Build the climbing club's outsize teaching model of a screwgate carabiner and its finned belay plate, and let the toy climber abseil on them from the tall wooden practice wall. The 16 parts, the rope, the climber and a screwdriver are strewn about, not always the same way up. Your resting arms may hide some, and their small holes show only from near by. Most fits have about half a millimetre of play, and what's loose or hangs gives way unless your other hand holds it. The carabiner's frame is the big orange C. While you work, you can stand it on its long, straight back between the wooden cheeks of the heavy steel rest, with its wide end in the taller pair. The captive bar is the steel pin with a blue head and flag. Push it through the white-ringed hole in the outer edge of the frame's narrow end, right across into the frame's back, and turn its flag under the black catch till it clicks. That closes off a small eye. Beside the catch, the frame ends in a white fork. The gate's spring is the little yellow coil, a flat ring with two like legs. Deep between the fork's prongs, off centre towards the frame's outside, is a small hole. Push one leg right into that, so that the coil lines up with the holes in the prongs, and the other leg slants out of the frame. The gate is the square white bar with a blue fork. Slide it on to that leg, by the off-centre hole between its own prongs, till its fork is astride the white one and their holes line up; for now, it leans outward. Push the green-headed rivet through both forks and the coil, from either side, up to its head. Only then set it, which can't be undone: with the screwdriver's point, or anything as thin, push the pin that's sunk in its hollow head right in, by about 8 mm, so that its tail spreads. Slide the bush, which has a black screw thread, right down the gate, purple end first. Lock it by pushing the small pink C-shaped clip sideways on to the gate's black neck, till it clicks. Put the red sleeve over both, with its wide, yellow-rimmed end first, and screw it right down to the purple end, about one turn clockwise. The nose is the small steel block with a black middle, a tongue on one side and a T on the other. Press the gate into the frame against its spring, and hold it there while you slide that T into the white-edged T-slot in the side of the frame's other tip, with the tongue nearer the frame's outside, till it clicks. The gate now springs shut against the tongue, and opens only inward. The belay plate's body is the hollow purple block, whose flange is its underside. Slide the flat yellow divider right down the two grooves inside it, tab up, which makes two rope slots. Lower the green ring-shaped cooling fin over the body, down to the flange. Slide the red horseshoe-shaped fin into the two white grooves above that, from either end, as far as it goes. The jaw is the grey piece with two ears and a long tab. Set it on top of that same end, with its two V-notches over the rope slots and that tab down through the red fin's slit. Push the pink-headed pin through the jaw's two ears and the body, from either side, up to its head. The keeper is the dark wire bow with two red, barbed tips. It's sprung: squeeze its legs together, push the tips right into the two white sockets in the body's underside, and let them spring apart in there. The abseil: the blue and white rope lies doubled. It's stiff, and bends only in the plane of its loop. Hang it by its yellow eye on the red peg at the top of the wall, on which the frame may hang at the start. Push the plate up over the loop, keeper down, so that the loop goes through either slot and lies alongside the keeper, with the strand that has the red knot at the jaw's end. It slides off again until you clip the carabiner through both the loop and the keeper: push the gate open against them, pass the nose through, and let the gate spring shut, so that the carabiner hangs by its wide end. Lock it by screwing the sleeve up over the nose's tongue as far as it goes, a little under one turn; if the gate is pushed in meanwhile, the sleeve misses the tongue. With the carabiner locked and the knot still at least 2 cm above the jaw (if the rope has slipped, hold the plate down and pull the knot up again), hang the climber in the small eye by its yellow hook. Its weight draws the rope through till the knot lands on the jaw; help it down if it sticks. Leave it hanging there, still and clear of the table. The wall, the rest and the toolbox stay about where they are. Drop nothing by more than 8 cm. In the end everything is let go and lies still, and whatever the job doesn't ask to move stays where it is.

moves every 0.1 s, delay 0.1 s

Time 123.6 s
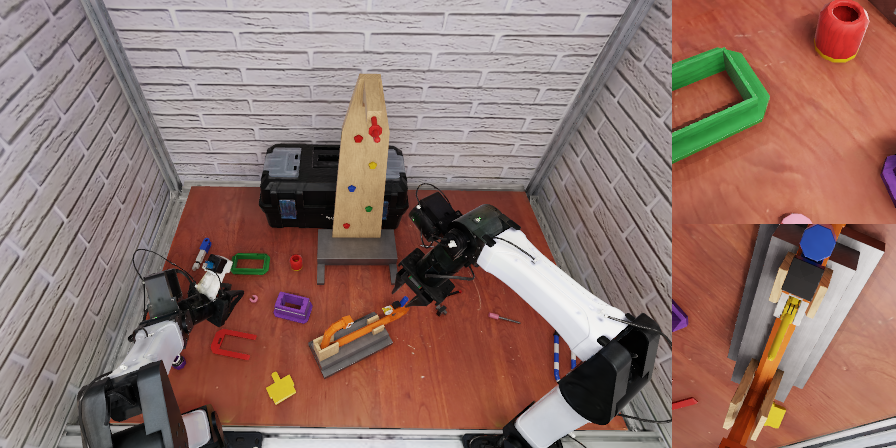C551 R534672343461592497567526430033 L440700363545556569586493450035

L472502517502496504500
L470502521502495505500
L461504526501492505500
L468503521501494505500
L467503521501492506500
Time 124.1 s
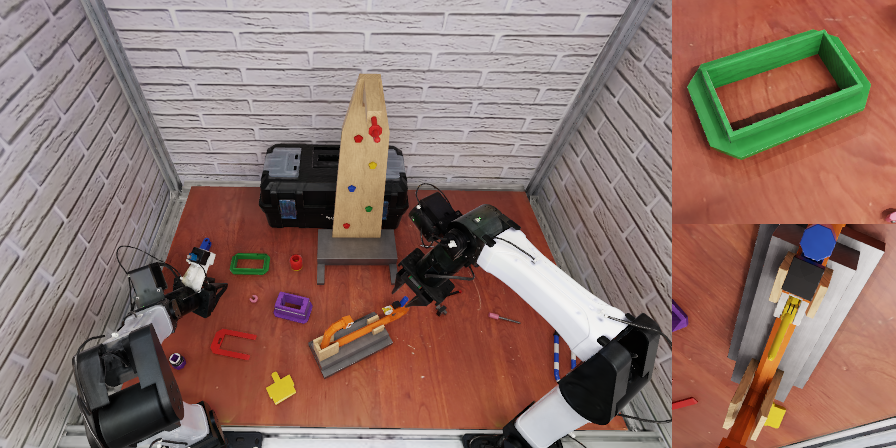C551 R534672343461592497567526430033 L428703370538559571590493458035

L464504522501491506500
L459506525501489505500
L464505521501490504500
L468503518501491504500
L472502515501492503500
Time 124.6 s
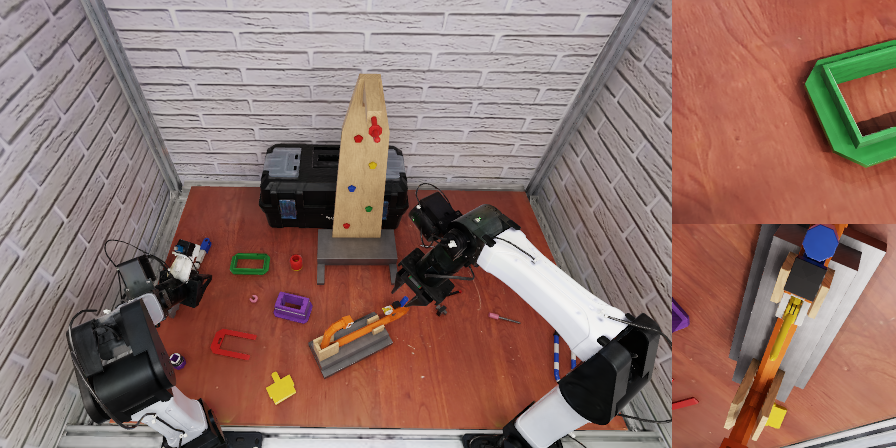C551 R533672343461592497567527430033 L417706377528561574594497467035

L473502514501492503500
L475503512500492502500
L479503510500493502500
L481502509501494501500
L483502508501495501500
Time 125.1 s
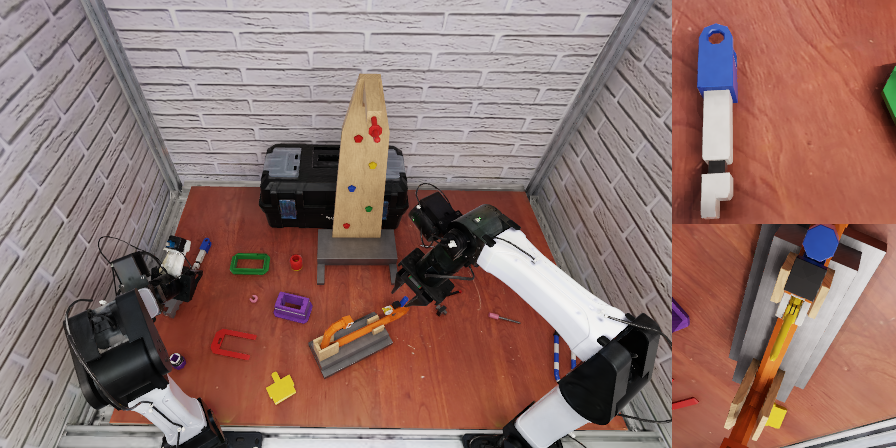C551 R533672343461592497567527430033 L410707381521562576597499474035

L484502507501495501500
L484501508501495501500
L484501508501495502500
L486500507500496502500
L489500505500497501500
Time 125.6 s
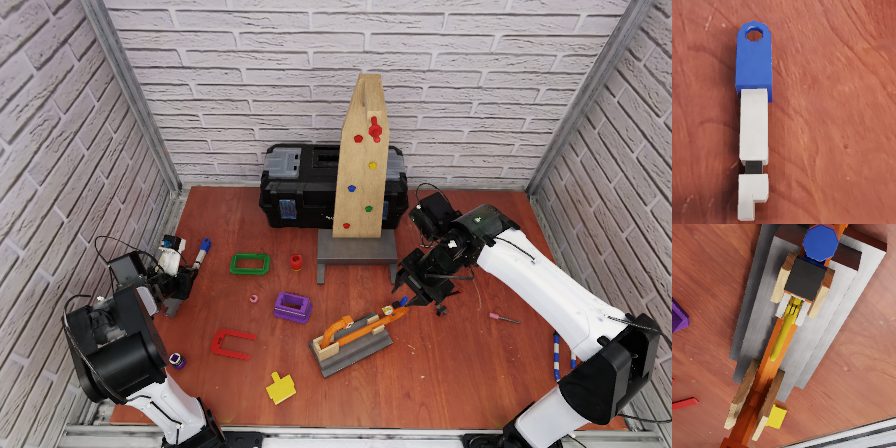C551 R533672343461592497567527430033 L406708382518562577598499478035

L491500504
L493501503
L494502502
L494502502
L495502501
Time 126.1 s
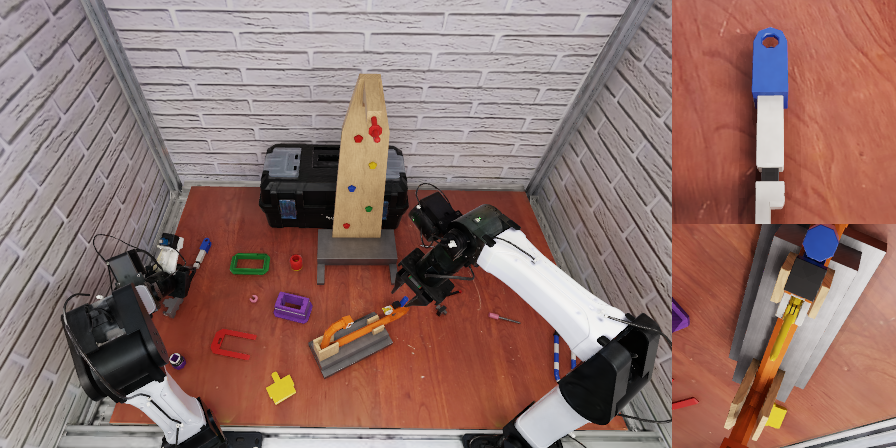C551 R533672343461592497567527430033 L405708383516562577598500480035

L497501501
L498500501
hold
hold
hold
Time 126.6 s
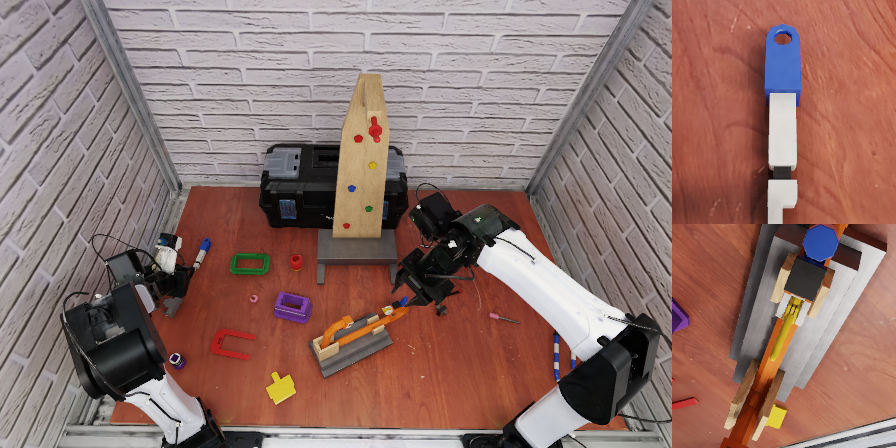C551 R533672343461592497567527430033 L404708383515562577598500481035

hold
L503508512
L505515522
L507519528
L507512522
L505507519
L503503518503500501500
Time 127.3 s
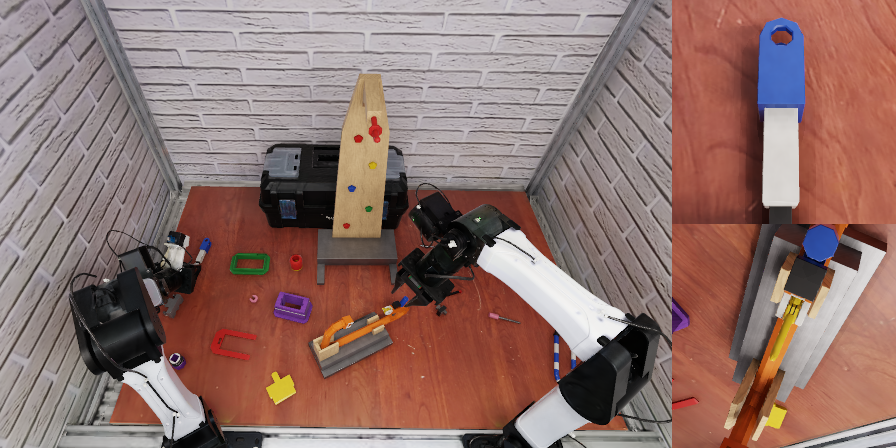C551 R533672343461592497567527430033 L405715390516563576598498481035

L504505518
L506507516
L505504510
L504502509
L504502508
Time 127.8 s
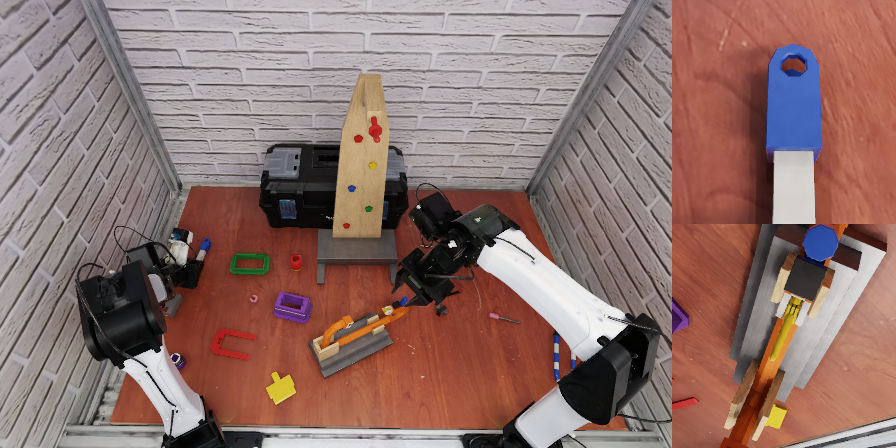C551 R533672343461592497567527430033 L405718394515562577598499481035

L505503510
L506505510
L506505510
L506504508
L505502505
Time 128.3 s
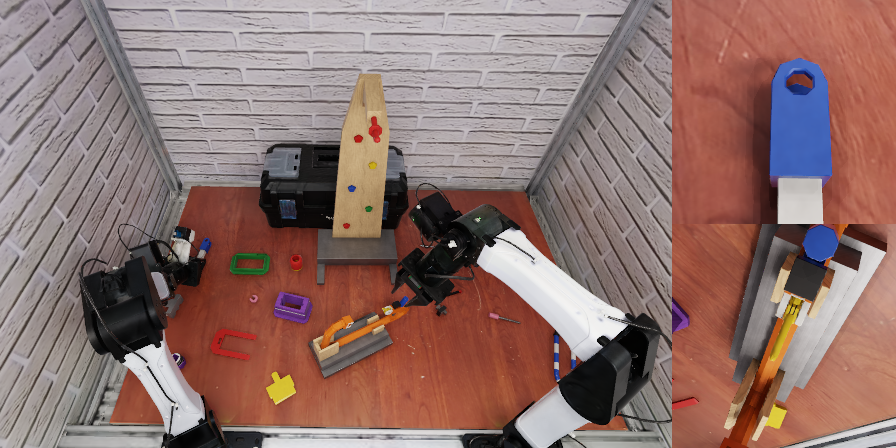C551 R533672343461592497567527430033 L405719397515562577598499482035

L505501503
L505501502
L505501501
L505501501
L504501501
L503501500
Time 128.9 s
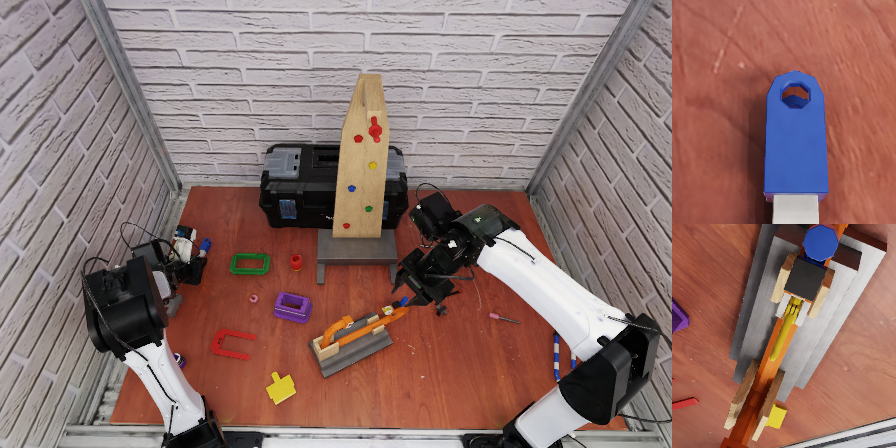C551 R533672343461592497567527430033 L406719398515562577598500481035

hold
L501501499500500500495
L501501499500501500495
L500501499500500500490
L501501499500500500490
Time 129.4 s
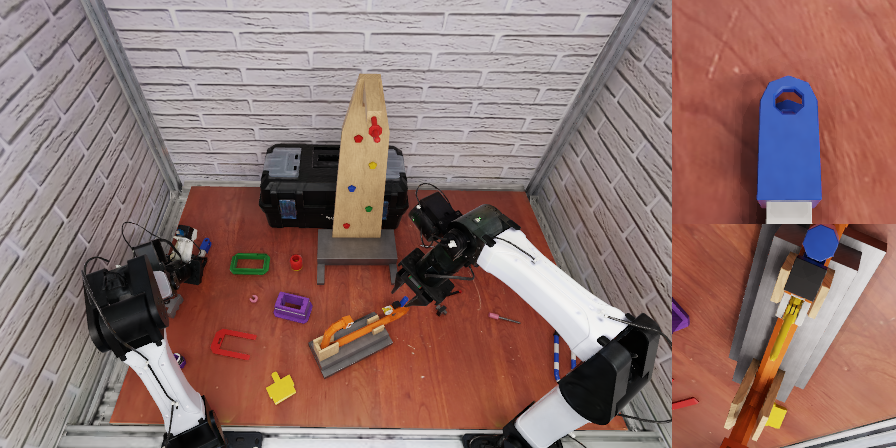C551 R533672343461592497567527430033 L406719399515561577598500481030

L500501499500500500490
L501501499500500500490
L501502498499500500490
L501502498499500500492
L501502498499500500493
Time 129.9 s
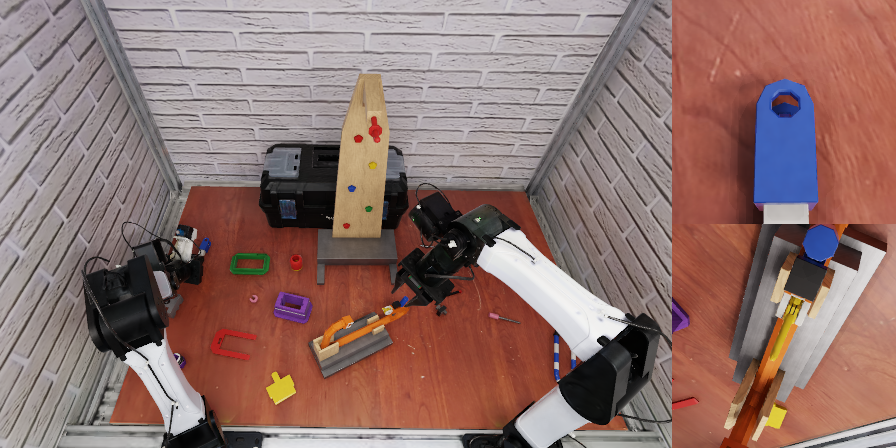C551 R533672343461592497567527430033 L406719399515561578598500481013

L501502498499500500495
L501502498499500500495
L501502498499500500505
L501502498
L501502498
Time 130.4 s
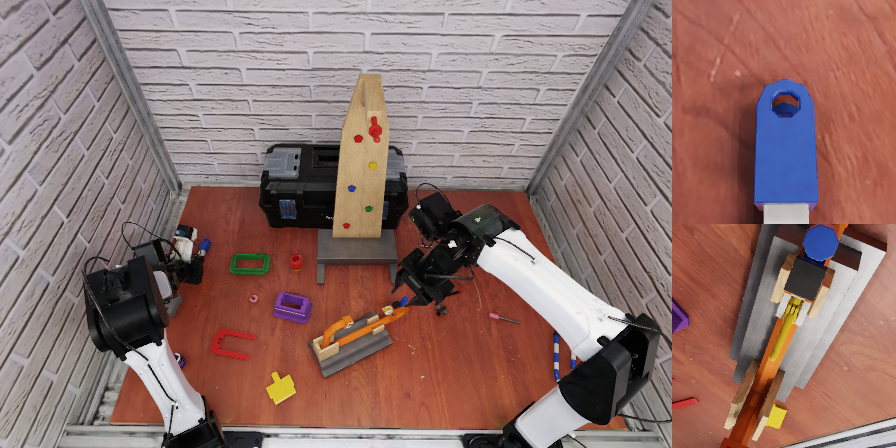C551 R533672343461592497567527430033 L406719399515561578598500481013

L501502498
L501502498
L501502498
L501502498
L500502498
L501502498
L501502498
L501502499
L502483498499501499500
L504464496498501498500
L517459490496503493500
L526456489496504490500
L528459492498505488500
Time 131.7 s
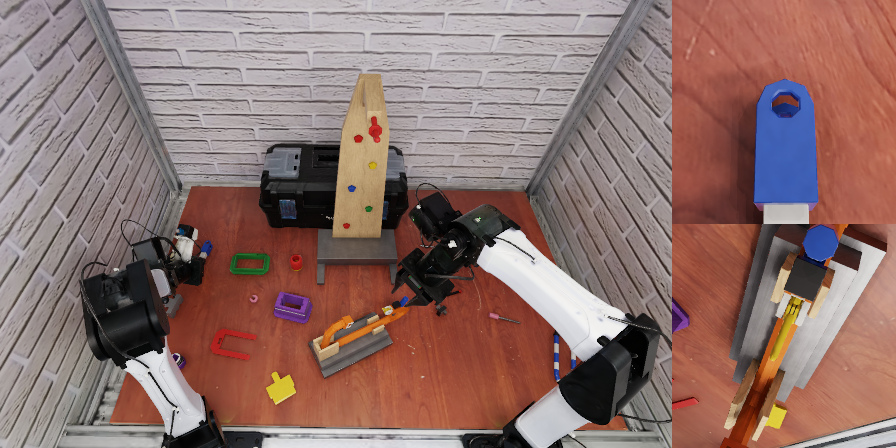C551 R533672343461592497567527430033 L410716395518566573598495480013

L533465490497506485500
L536467489496506484500
L534467490497506485500
L537464490496506485500
L537463489495505484500
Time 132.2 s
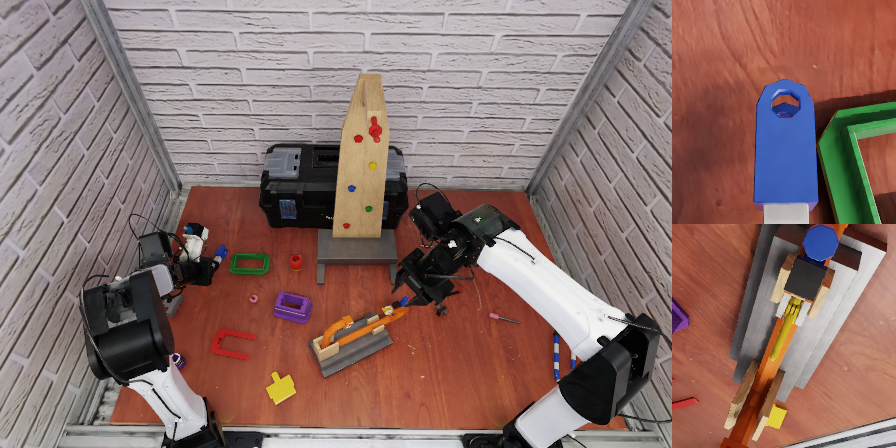C551 R533672343461592497567527430033 L422710387532571563595478477013

L535464491496505485500
L536463490495504485500
L537464488494504484500
L535465489495504485500
L536464488494504485500
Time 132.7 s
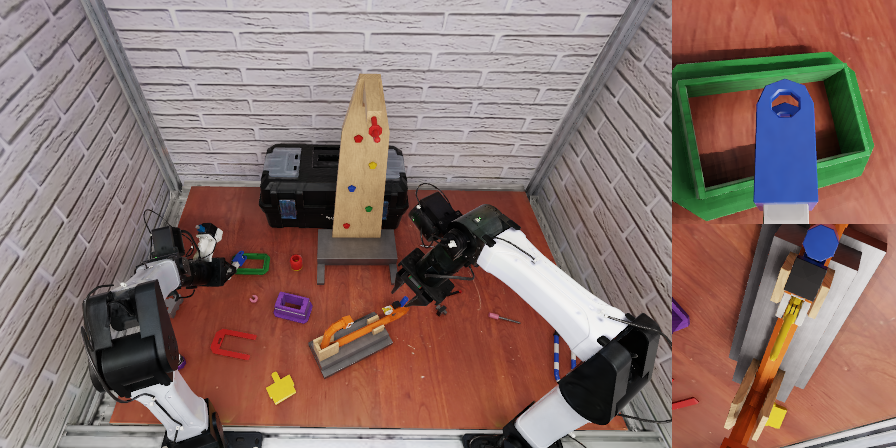C551 R533672343461592497567527430033 L436705380546573551589460477013

L537463488492504486500
L536464489493503486500
L537463488492503487500
L538464485490502486500
L535465487491502487500
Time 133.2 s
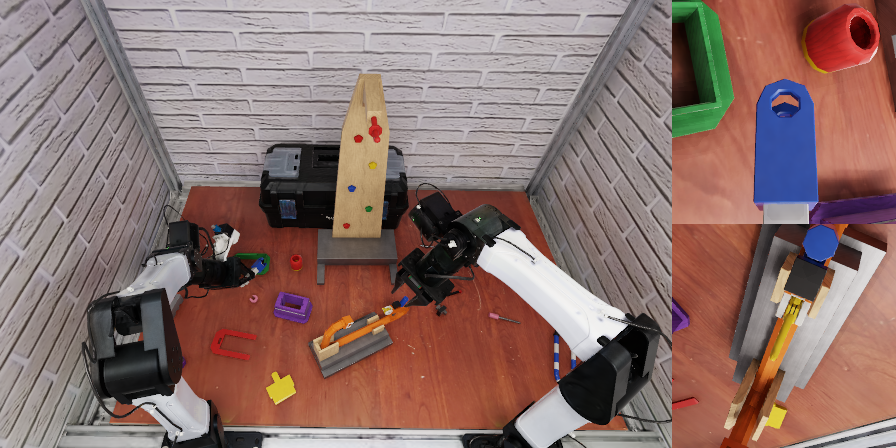C551 R533672343461592497567527430033 L450700373557574536582446481013

L536465486490502487500
L537465485489502488500
L536465487490502489500
L537464486489501489500
L538464484488500489500
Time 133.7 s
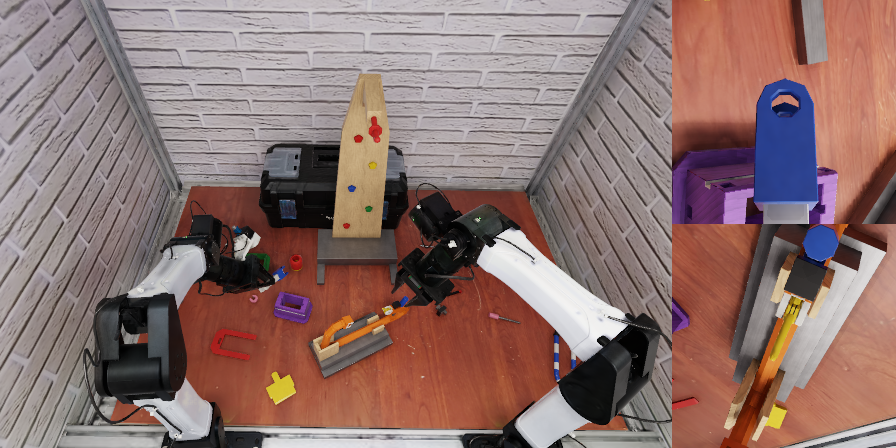C551 R533672343461592497567527430033 L464695365565573519576436489013

L535465486489500489500
L536465485488500490500
L537465485486500490500
L536466486487500491500
L537467484485500491500
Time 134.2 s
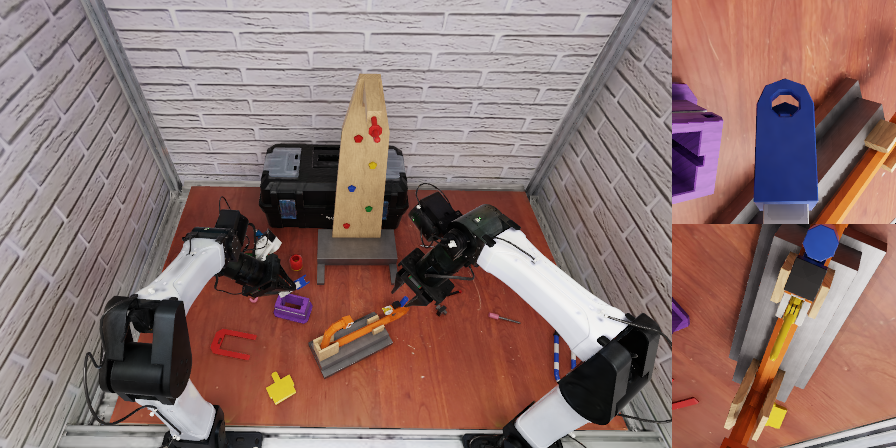C551 R533672343461592497567527430033 L478689358570572504572430500013

L537470483483500492500
L533473486484499493500
L534475486483499494500
L535476485481499495500
L538474483480500495500
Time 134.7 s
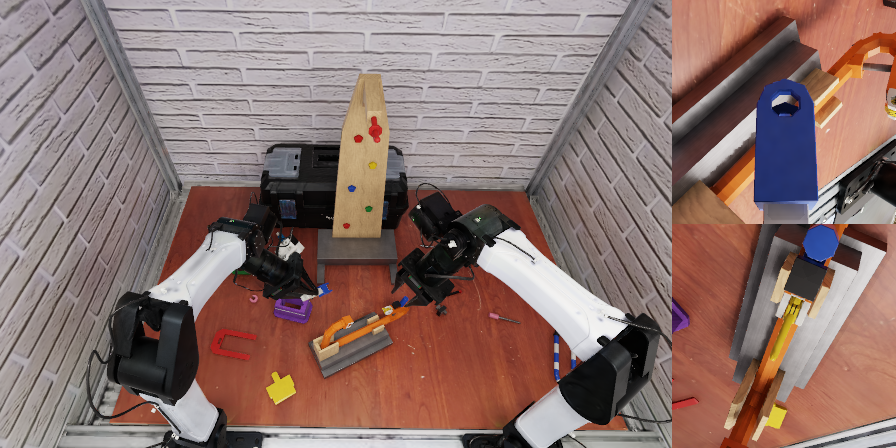C551 R533672343461592497567527430034 L491683351571569489570430511013

L539474482480500496500
L538474482480499496500
L536474483480499497500
L526478489484498497500
L522479491486498497500
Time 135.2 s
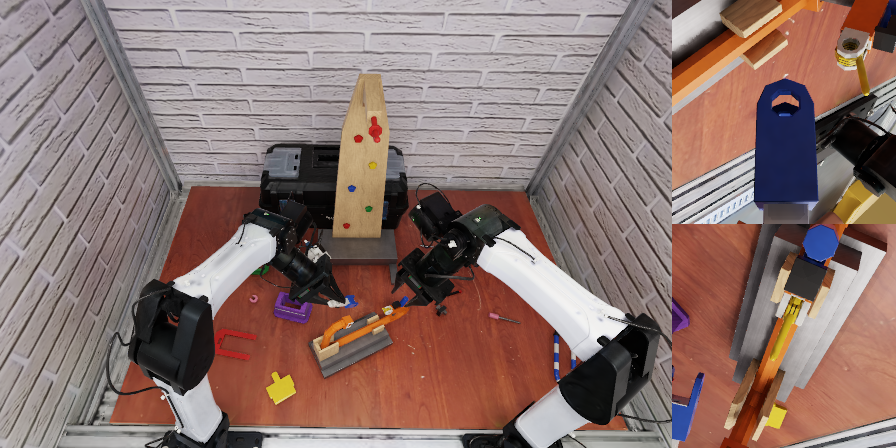C551 R533672343461592497567527430034 L505679343570566471572434523013

L520481491487498498500
L520480492488498498500
L520481492489499497500
L514483496491498497500
L511488500494498496500
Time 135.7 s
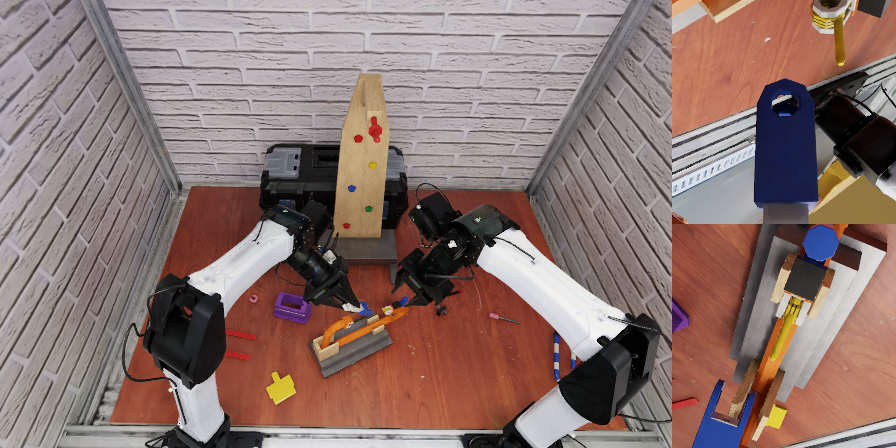C551 R533672343461592497567527430034 L512676340568564463574440531013

L510491502495498496500
L511492503496499495500
L513494504497499495500
L513494506498499495500
L513493506499499494500
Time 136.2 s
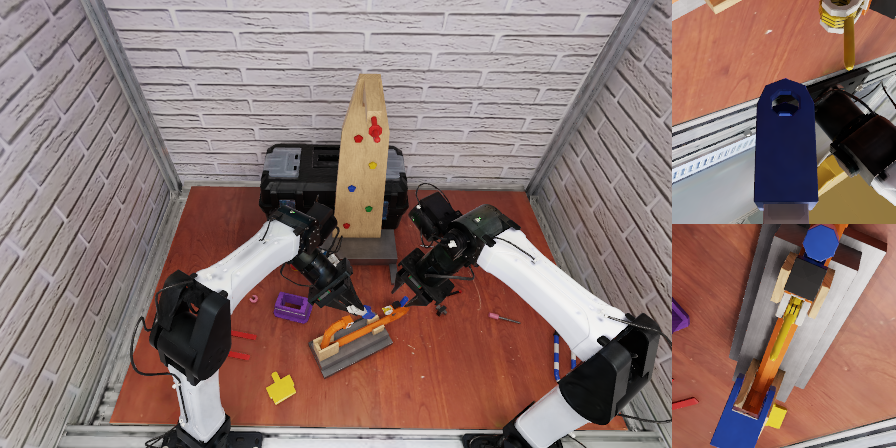C551 R533672343461592497567527430034 L513678339567563461574442534013

L511491506499499494500
L509489506499499494500
L508488505499499494500
L507488505499499494500
L507487505500499494500
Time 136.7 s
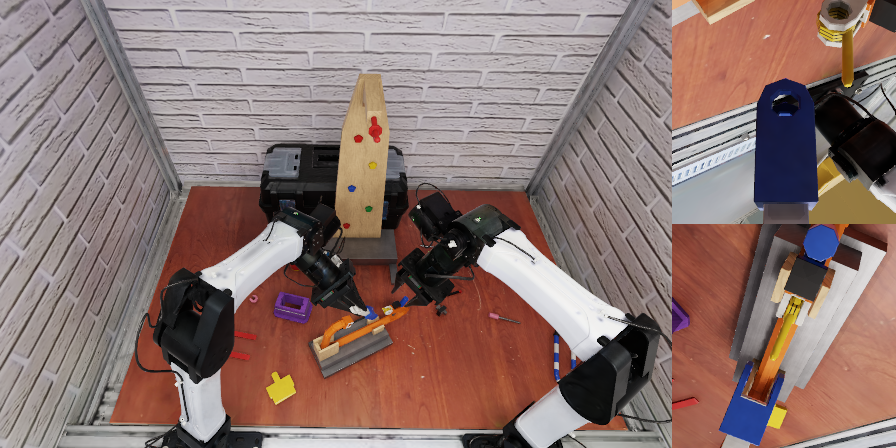C551 R533672343461592498567527430034 L515679339567563461574443535013

L507487505500499494500
L506489504500499495500
L504492503500499497500
L502497502
hold
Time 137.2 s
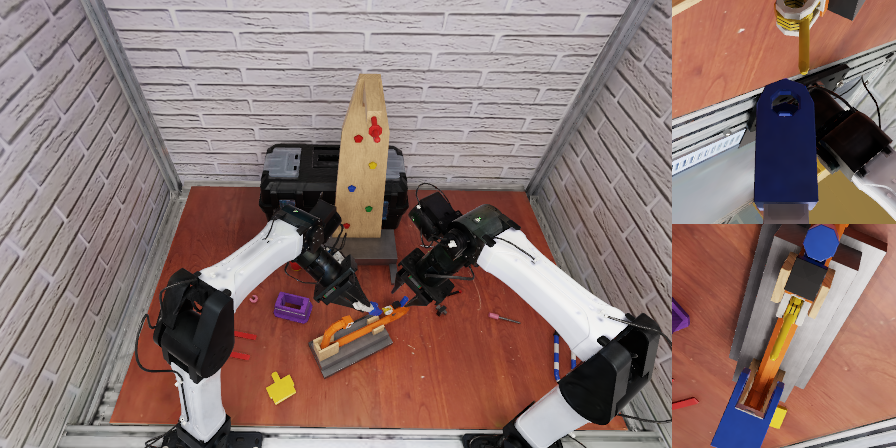C551 R533672343461592498567527430034 L517676340570560461571439535013

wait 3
L500502501
L501503501
L502504501
L503505501500500500500
L503506501
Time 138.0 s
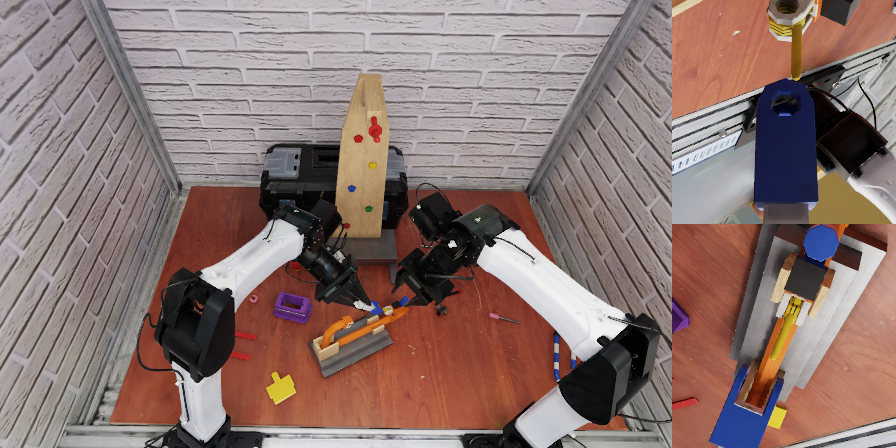C551 R533672343461592498567527430034 L517676341571559461571439536013

L504506500
L504507499
L504507498499501499500
L503507498
L503508498
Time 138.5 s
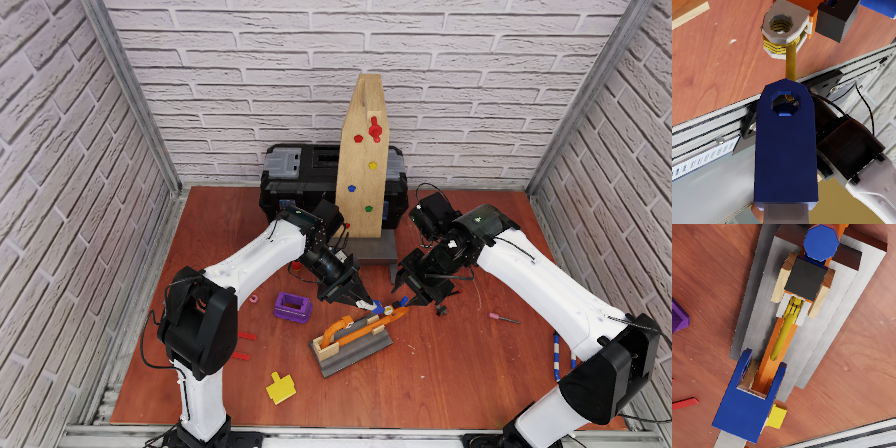C551 R533672343461592498567527430034 L518677342571559462570438536013

L503509498
L503509497
L503509497
L503509496
L502508496
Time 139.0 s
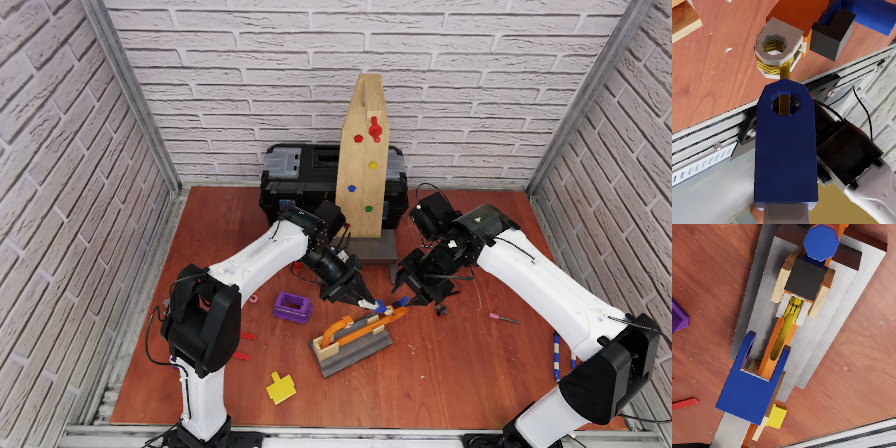C551 R533672343461592498567527430034 L520679343572559462570438535013

L501507495
L500506495
L500506494
L499506494
L499506494
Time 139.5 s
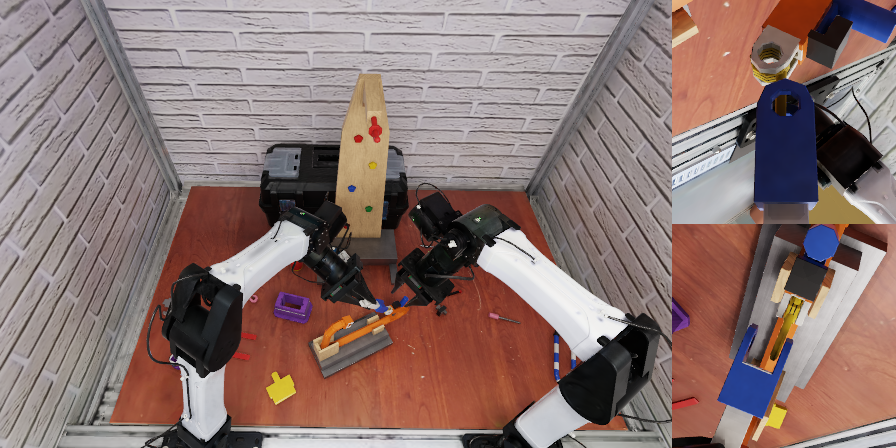C551 R533672343461592498567527430034 L520679343572558462570438535013

L499505495
L500503497
hold
hold
hold
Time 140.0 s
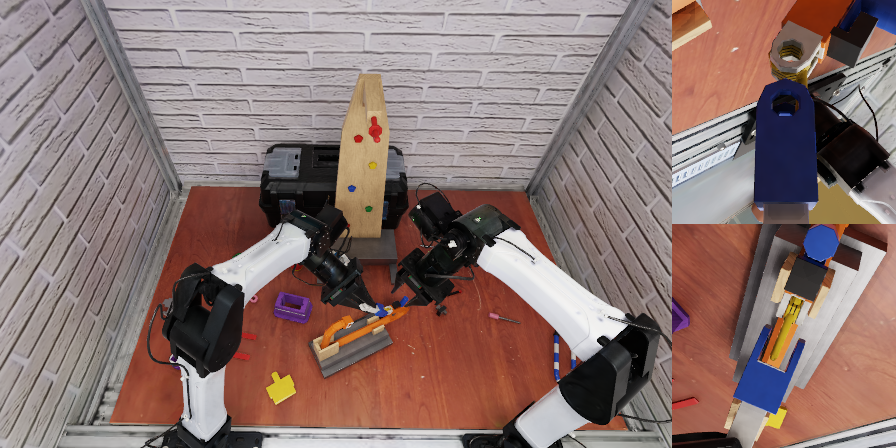C551 R533672343461592498567527430034 L520681342571558460570439536013

hold
L500500501
hold
hold
L500499501
L500499501
L500498501
L500498502
L500498502
L501498502
L500498502
L500497502
L500498501
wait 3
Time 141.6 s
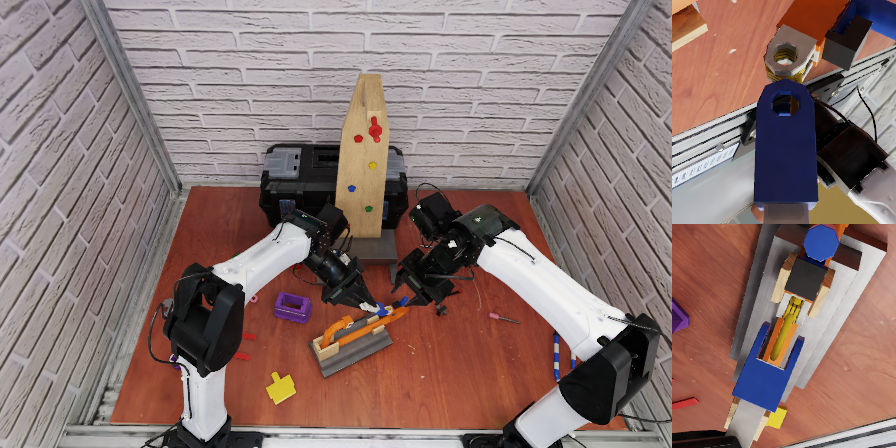C551 R533672343461592498567527430034 L520681342571558461570438536013

L501501500
L502502500
L502503501
L502504501
L503505501
L504505501
L503505501
L503504500
L502503499
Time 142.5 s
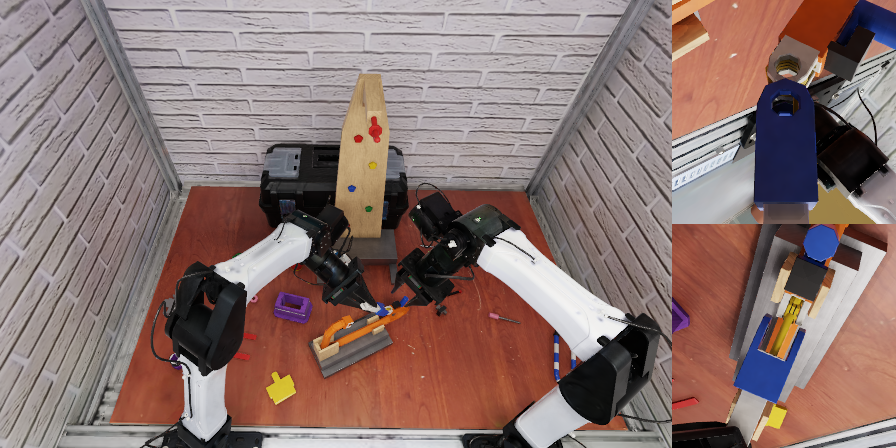C551 R533672343461592498567527430034 L521682343571558461570439536013

L502502499
L502502499
L502502499
L501502499
L500502499
L500502499
L500502499
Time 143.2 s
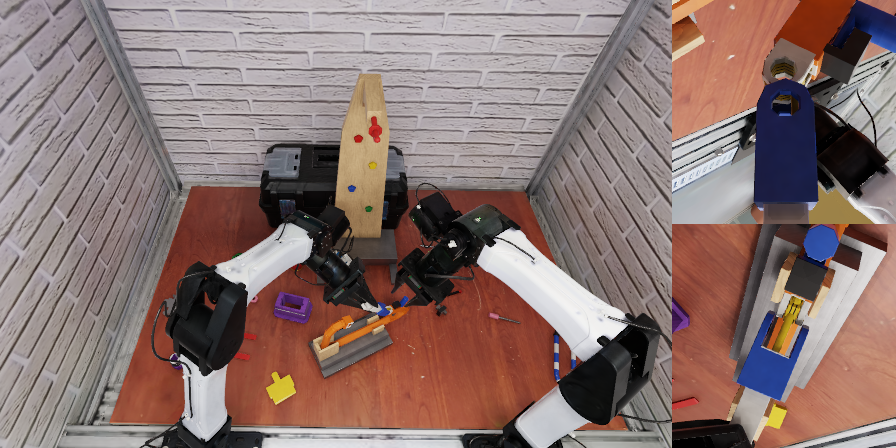C551 R533672343461592498567527430034 L521682343571558461570438536013

L499502499
L499502499
L499502499
L499502499
L499502499
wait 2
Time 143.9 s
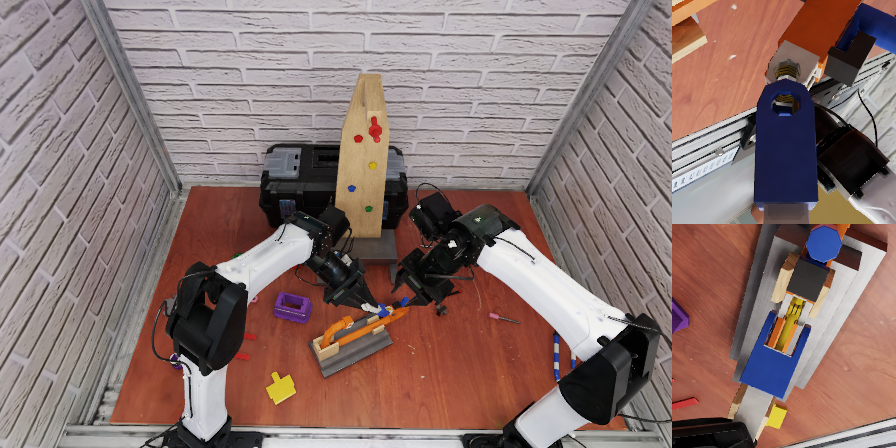C551 R533672343461592498567527430034 L521682342571558460570439536013

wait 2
L501502501
L503503502
L504505502
L505505502
L505505502
L505504503
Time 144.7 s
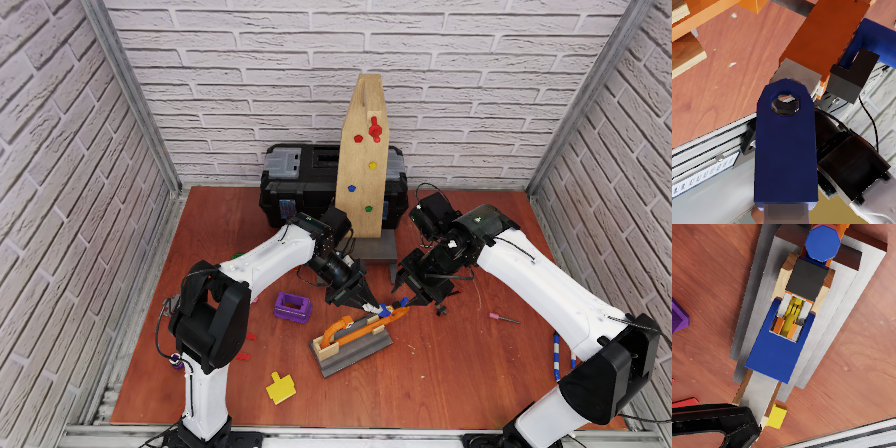C551 R533672343461592498567527430034 L522684343571558460570438536013

L504503502
L502502501
L501500501
hold
hold
L501499500500500500519
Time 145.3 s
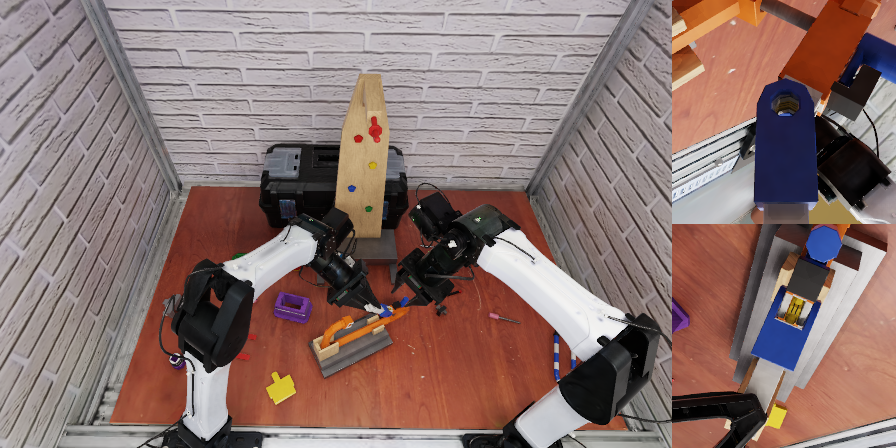C551 R533672343461592498567527430034 L523685343571558460570438536013

L501499500500500500519
L501499500501500500513
hold
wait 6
R507504509503495501500 L488491506
R514508519507490501500 L477483511
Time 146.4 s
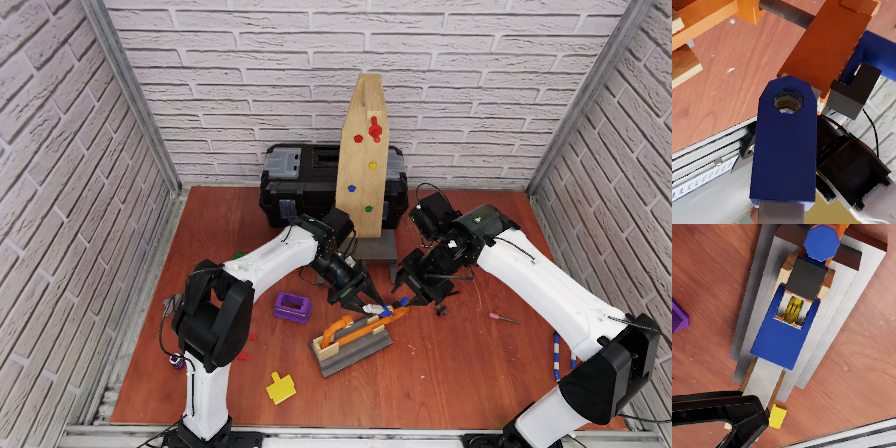C551 R533672343461592498567527431034 L523685343571558460570439536031

R516511523509488501500 L472478514502501500500
R520515530512484501500 L465482511509503499505
R520519531513481501500 L462490501515506499505
R516516525511483501500 L469496494514506499500
R516517527512482501500 L468491491519507499500
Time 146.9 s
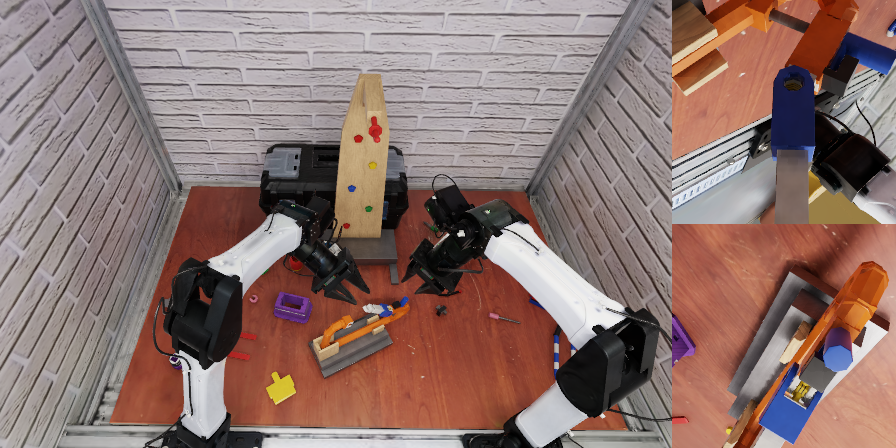C551 R541675353460592503575534443034 L514681348571560464570436531035

R517516529514480501500 L467488493523507498500
R513514523511483501500 L473491495520506498500
R517516527512482500500 L472491496522506498500
R517517529514480500500 L473492495524507498500
R513514524512483500500 L477494495520506499500
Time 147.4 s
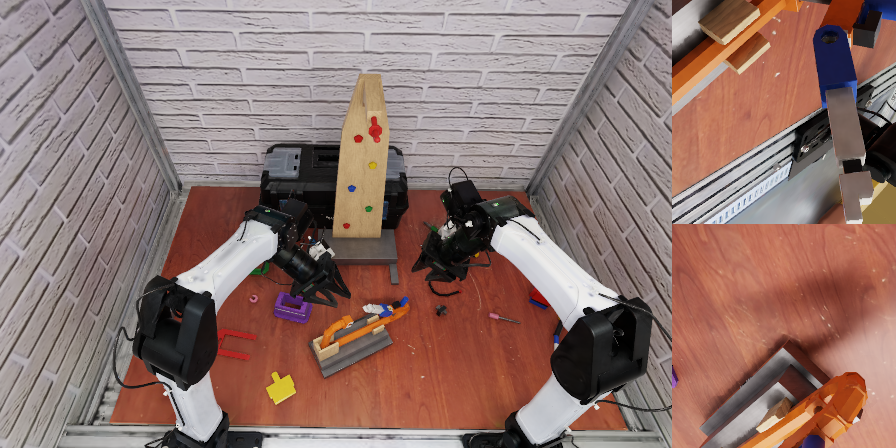C551 R548679363460591509584540463034 L504678345571565472570430514035

R516515528513483500500 L478490494523506499500
R517515530514481499500 L478490493525507499500
R514514524512483500500 L481493494521506499500
R516514528513483499500 L482491495523506499500
R517511532516481499500 L483492494525506499500
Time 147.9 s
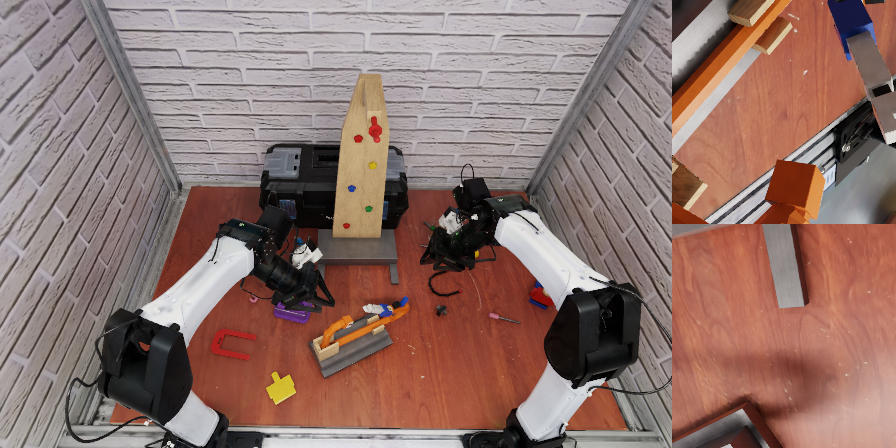C551 R555685372460591514589542484034 L496676340571569483569428493035

R512509527513484499500 L486495495521505500500
R516510532515483498500 L487492495524505499500
R517509535517481498500 L489493497526506499500
R513505530515484499500 L491496498521504499500
R516507533515483498500 L493495499523505499500
